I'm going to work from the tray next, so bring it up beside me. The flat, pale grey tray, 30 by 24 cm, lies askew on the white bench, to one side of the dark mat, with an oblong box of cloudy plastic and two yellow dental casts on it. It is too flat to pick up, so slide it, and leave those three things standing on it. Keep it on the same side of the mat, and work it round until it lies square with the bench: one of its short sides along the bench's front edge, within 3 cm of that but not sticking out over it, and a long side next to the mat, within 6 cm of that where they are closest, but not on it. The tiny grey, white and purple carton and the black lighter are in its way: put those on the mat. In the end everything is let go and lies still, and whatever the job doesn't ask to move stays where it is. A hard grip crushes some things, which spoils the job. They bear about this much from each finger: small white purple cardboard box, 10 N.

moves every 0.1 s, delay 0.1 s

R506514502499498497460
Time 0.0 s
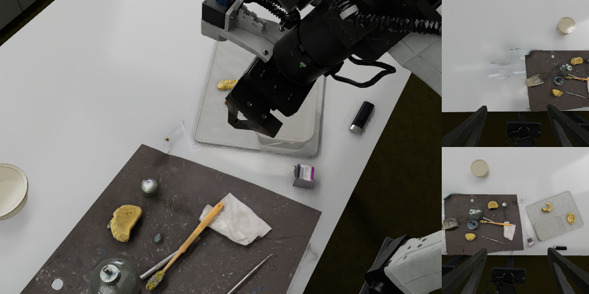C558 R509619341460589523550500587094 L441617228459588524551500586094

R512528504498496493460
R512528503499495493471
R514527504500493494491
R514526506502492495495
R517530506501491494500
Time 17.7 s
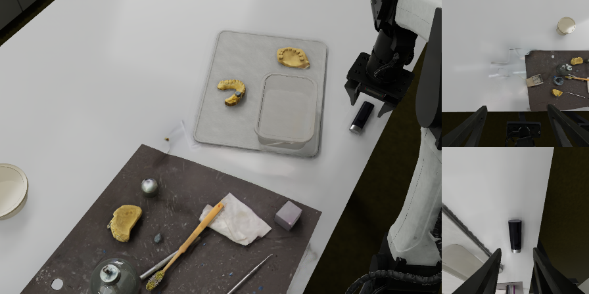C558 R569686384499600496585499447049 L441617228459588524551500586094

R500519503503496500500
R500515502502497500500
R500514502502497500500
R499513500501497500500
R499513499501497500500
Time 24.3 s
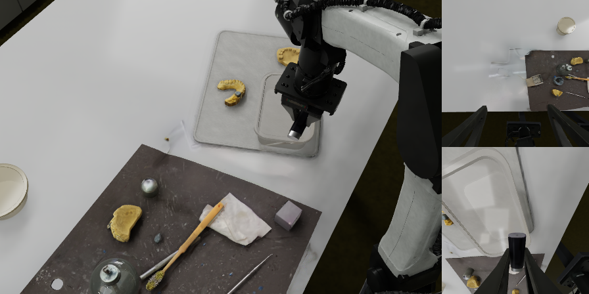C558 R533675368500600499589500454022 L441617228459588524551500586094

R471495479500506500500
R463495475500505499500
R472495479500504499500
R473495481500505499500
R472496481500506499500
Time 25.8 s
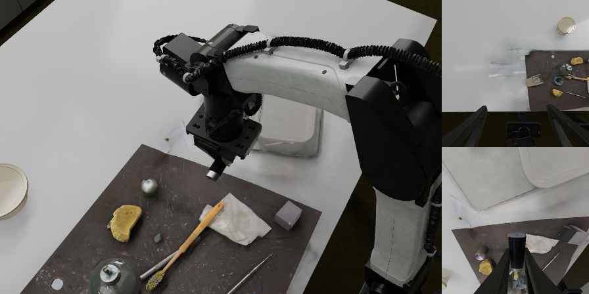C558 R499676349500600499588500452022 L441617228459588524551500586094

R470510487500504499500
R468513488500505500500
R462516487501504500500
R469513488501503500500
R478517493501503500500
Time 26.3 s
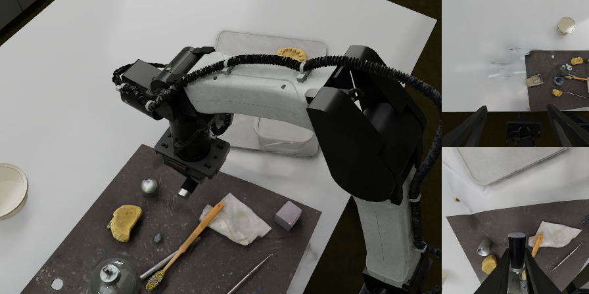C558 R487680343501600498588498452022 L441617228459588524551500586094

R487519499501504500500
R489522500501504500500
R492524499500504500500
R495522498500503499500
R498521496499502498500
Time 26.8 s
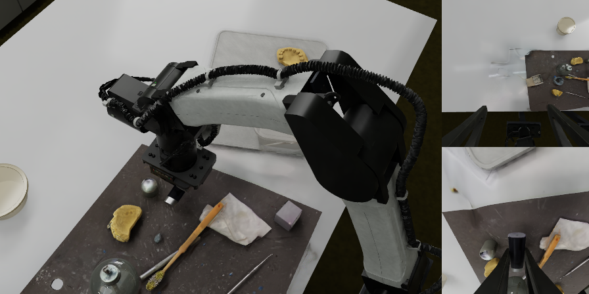C558 R483685343499600500587501451022 L441617228459588524551500586094

R498520496499502498500
R500520495499502498500
R500520495499502498500
R500519495499502497500
R500517495499502497500
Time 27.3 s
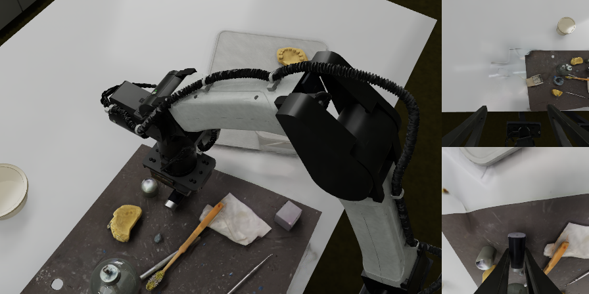C558 R482689343499600500587501450022 L441617228459588524551500586094

R500516495499502497500
R501514494499502498520
R501513494499502497520
R502512494499502497512
R501511494499501497500
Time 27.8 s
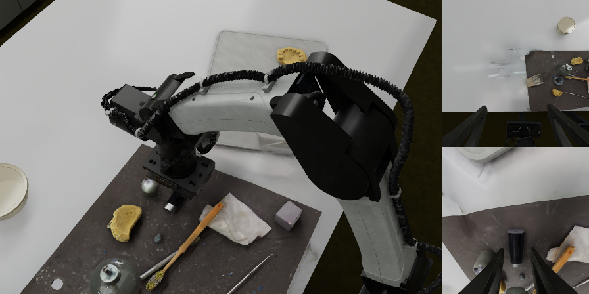C558 R482691343498600500587501450041 L441617228459588524551500586094

R501511494499501497500
R501510494499501497500
R502509495499501497500
R502506496
R502503499
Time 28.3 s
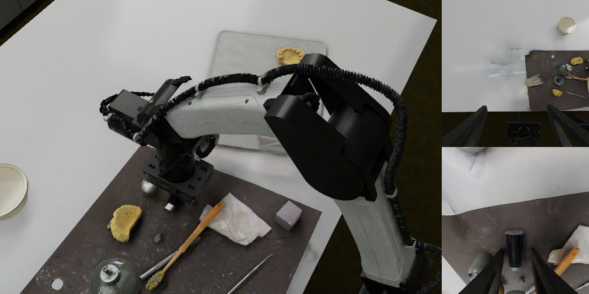C558 R482692342500600499586500449041 L441617228459588524551500586094

R502503499
R502503499
R502503499
R502503499
R502503499
R502487499
R502471499
R503456506500498500495
R502443514500496502495
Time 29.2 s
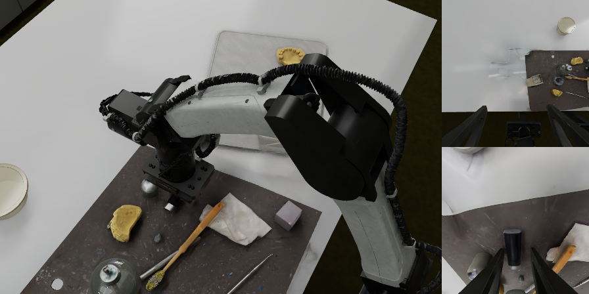C558 R482691342501600498586498449040 L441617228459588524551500586094

R504450528500491505492
R509461538500486507492
R512473535499486507492
R510480535500483507492
R505483536500481509492
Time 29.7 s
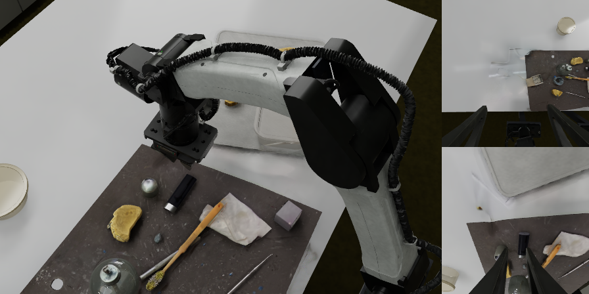C558 R483681353496600499589503455027 L441617228459588524551500586094

R502486535500481509492
R503491534500482508492
R503494529500484506492
R501494524500485506493
R499492521500487506494
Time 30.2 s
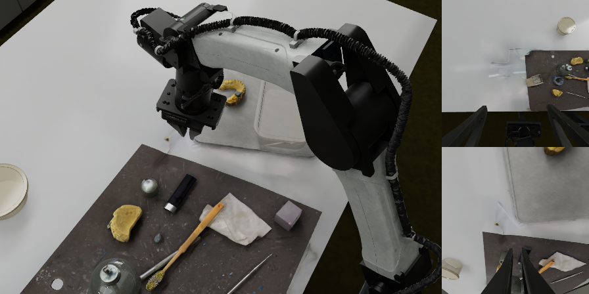C558 R485680366488599498595511470012 L441617228459588524551500586094

R500491518500489505495
R501491513500491504500
R501492511500492504500
R501492510500493504500
R501492512500494504500
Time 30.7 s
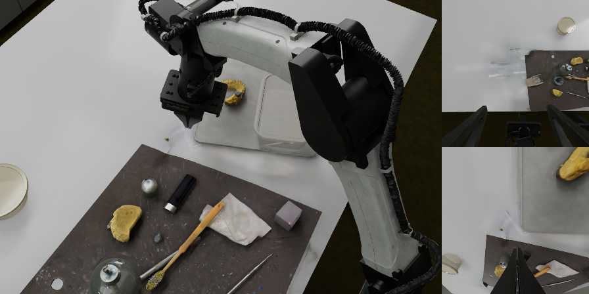C558 R485680371484599496597515479001 L441617228459588524551500586094

R501492514500494504500
R501492514501494504500
R501492512501495503500
R501491508500496503500
R500491506500496503500
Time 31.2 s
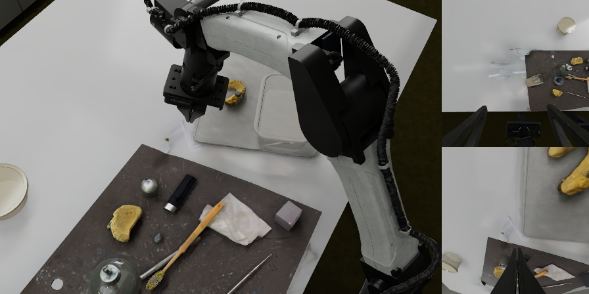C558 R485680374483598496597516482001 L441617228459588524551500586094

R500491505500497502500
R500492505500497502500
R500492505500498502500
R501493504
R501496502
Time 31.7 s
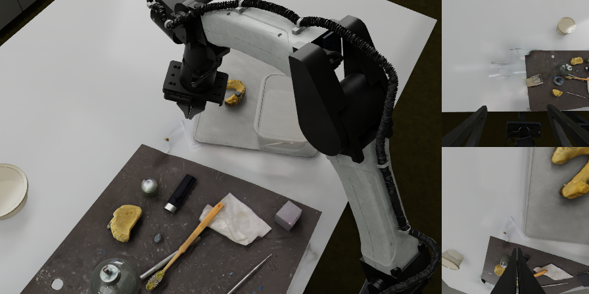C558 R485679375481598496597518484001 L441617228459588524551500586094

hold
hold
hold
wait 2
R495508506
R491517511
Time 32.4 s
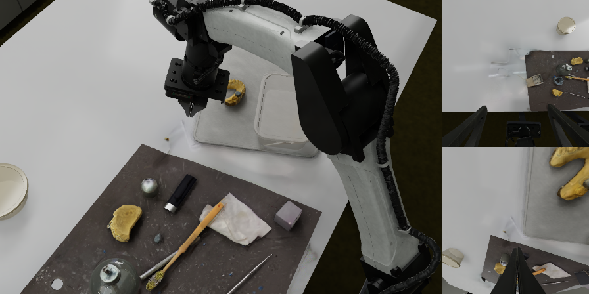C558 R485678376481598495597518485001 L441617228459588524551500586094

R488524515
R487526516
R488517513
R491512510503500502500
R494511507504500503500
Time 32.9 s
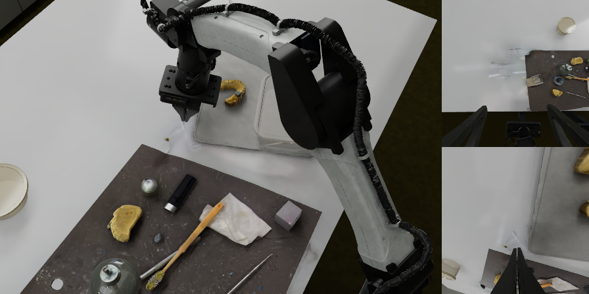C558 R482687379483598492598515484001 L441617228459588524551500586094

R495508507504500503500
R499512504
R501514501
R502513501
R504511501
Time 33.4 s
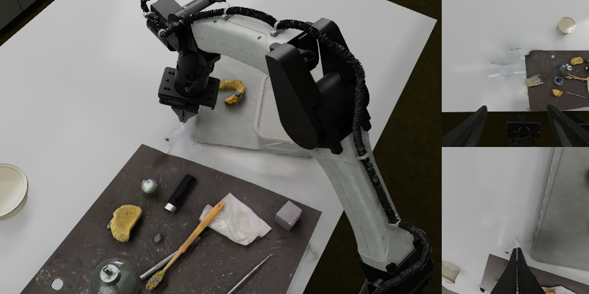C558 R482690380482598494597517485001 L441617228459588524551500586094

R505508502
R506508501
R506504501
R506501502
R508501501
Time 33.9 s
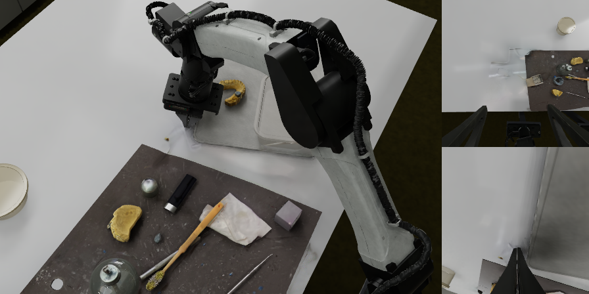C558 R483693380482598493597517485001 L441617228459588524551500586094

R509502501
R508502501
R508502501
R507502501
R508502501
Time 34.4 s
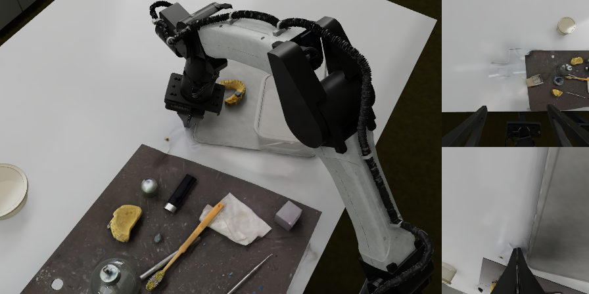C558 R483693380479598493597520485001 L441617228459588524551500586094

R508502501
R508502501
R507502501
R507501501
R507501501
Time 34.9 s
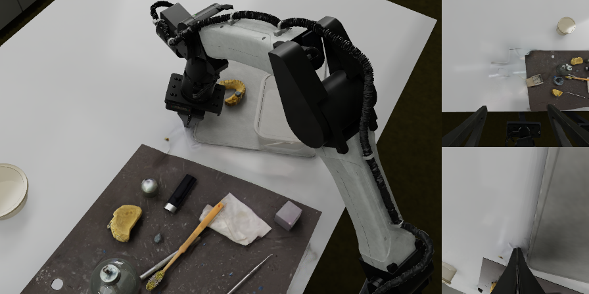C558 R483693380478597494597521486001 L441617228459588524551500586094

R509504500501500498500
R511507499
R513508498501498497500
R516508497501498497500
R519508495500498496500
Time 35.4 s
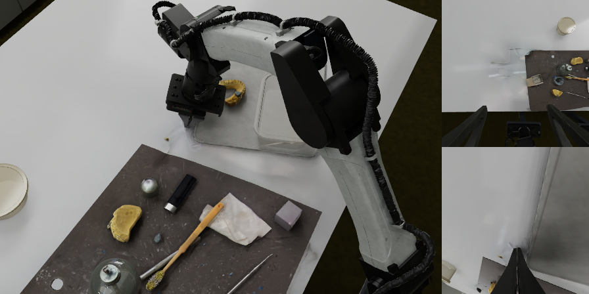C558 R483693380477597495597523488001 L441617228459588524551500586094

R522508494500498496500
R524508492500497495500
R525508491499496494500
R525508490499496494500
R527508489499496493500
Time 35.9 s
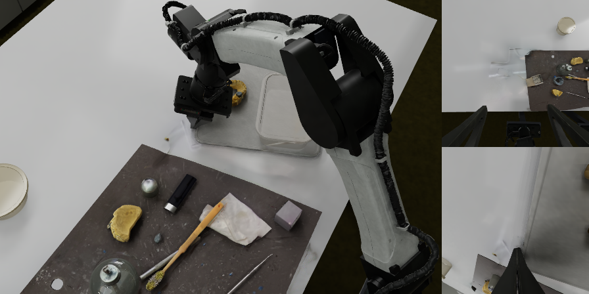C558 R486693379474597497596526493001 L441617228459588524551500586094

R530508488499496493500
R532508487499495493500
R533508487499494493500
R535508486499493493500
R538508486499492492500
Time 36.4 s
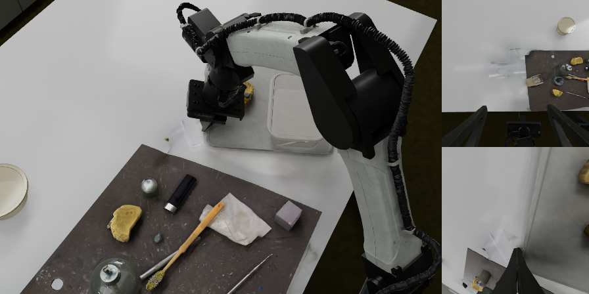C558 R492693377473596497596527499000 L441617228459588524551500586094

R540508485500491492505
R541507486500491493505
R542507486500491493505
R541507488500490493500
R540507488500490493500
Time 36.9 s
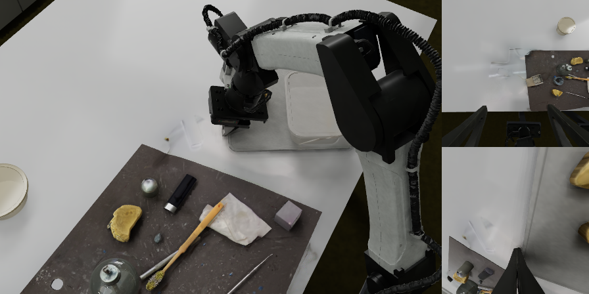C558 R502693375473596497596527510001 L441617228459588524551500586094

R540507489501489493500
R541507489501489493500
R541506490501489493500
R541506491501489492500
R541506492501489492500
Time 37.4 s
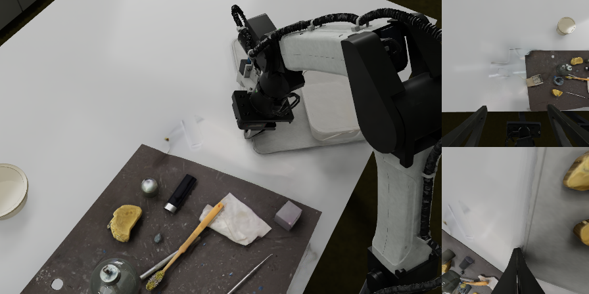C558 R514693373473596496593527523001 L441617228459588524551500586094

R541505492501489492500
R542505493501489492500
R542505493501489492500
R542505493501489492500
R540504492500489492500
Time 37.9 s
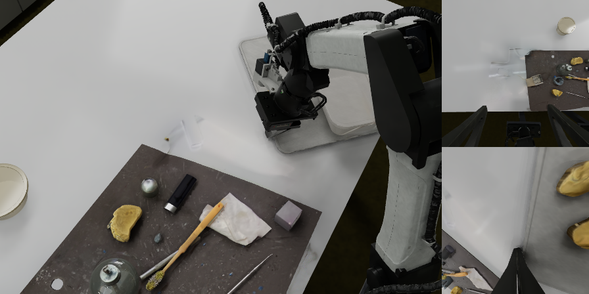C558 R523693374473596497590527534001 L441617228459588524551500586094

R533504492499491492500
R529504492499492492500
R527504492499493493500
R526504492499494493500
R526504492499496493500
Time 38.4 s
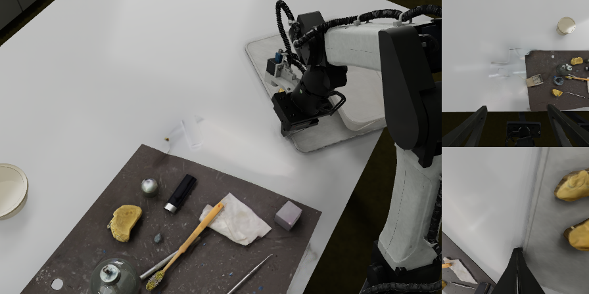C558 R531693375473596497586525544001 L441617228459588524551500586094

R523504492499496493500
R522504492499497493500
R521504493499497493500
R519503492498498493500
R517502492498499493500
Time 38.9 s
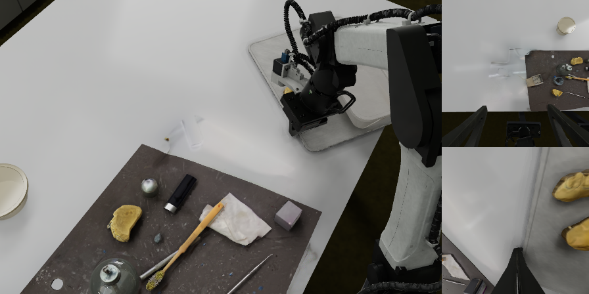C558 R534693375474596497585525547001 L441617228459588524551500586094

R515501492498500493500
R514501493498500493500
R514501493498500494500
R514501493498500494500
R514501493498501494500
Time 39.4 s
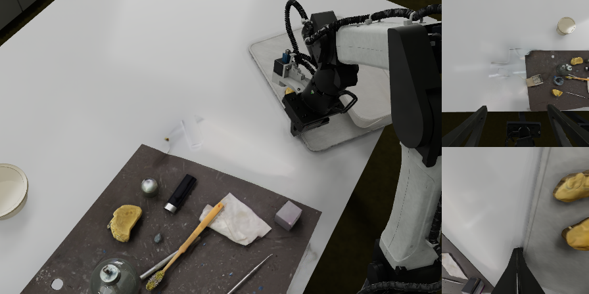C558 R535693375474597497584524548001 L441617228459588524551500586094

R513501493498501494500
R512501493498501494500
R511501493498501494500
R508501494498500496500
R506500495498500497500
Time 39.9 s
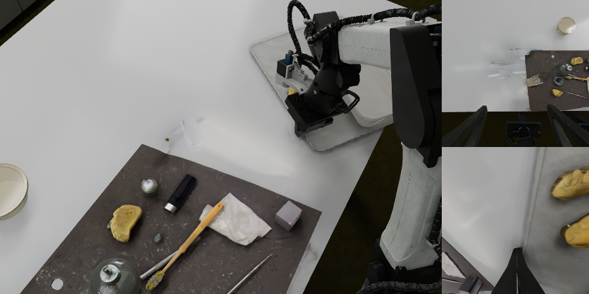C558 R537693375477597496585522548001 L441617228459588524551500586094

R505500495498500497500
R504500495498500497500
R504500495
R504500495
R497487495
R489474495
R490452499
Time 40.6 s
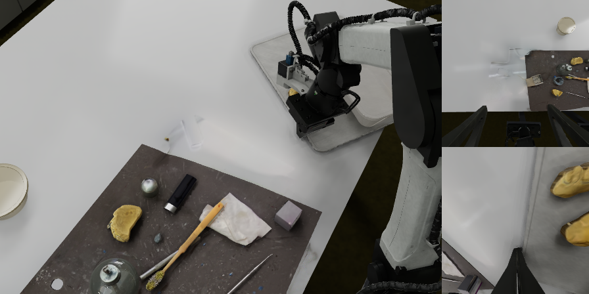C558 R538692373479598495585521548001 L441617228459588524551500586094

R491430508
R499436523507502501500
R508454529509502499500
R515475530508502496500
R512486523505502497500
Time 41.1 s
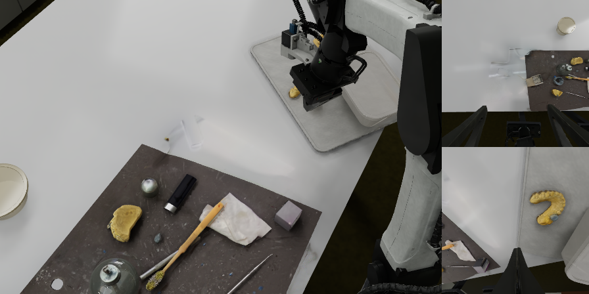C558 R541675380486599500587513547001 L441617228459588524551500586094

R512492529506501497500
R512498534506500497500
R516501542507500496500
R512500536507499498500
R512498538508499498500
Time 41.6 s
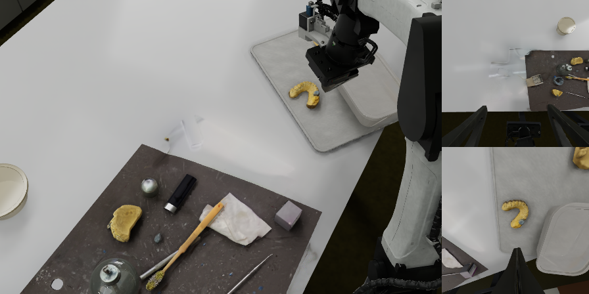C558 R549675389493600504589505545001 L441617228459588524551500586094

R512497543510499497500
R515497552512499497500
R510498543511499498500
R511499543511499497500
R512498547512499497500
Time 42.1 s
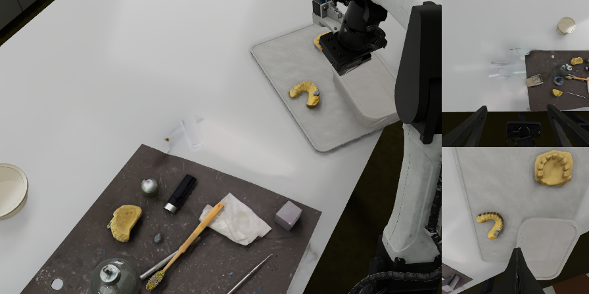C558 R557676399499600510589496545001 L441617228459588524551500586094

R516497555514499496500
R512498547512500498500
R513498546512500497500
R513498549513499497500
R516497556514499496500
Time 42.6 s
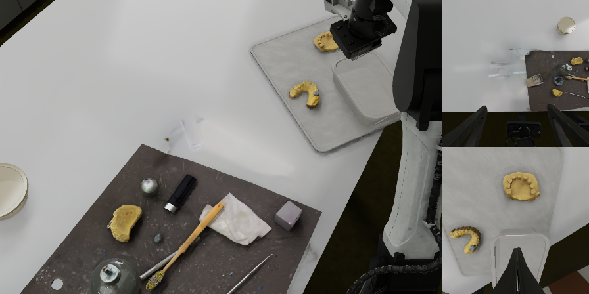C558 R565677411506598517589487543001 L441617228459588524551500586094

R512497548513499497500
R512498546513499497500
R511497544512499497500
R510496547513499497500
R509497544512499498500
